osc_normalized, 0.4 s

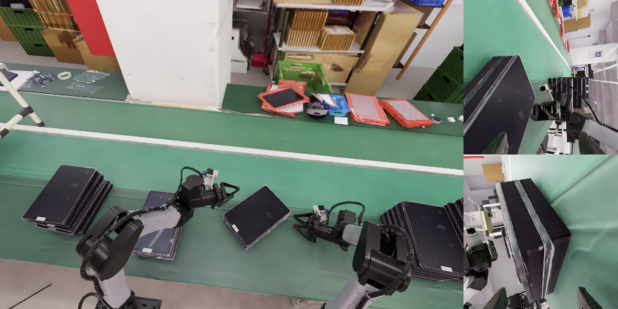R 354 -271 53, 40 87 -30, -19 -24 -95, 61. L 394 -3 165, 45 -86 -25, -6 -31 95, 61. Camera -42 -14 890, 66 4 -75, 10 -99 3

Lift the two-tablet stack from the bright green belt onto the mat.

[-0.193, 0.156, -0.062, -0.005, 0.000, -0.061, -0.32, 0.204, -0.061, -0.158, -0.009, 0.016, -0.275, -0.34]
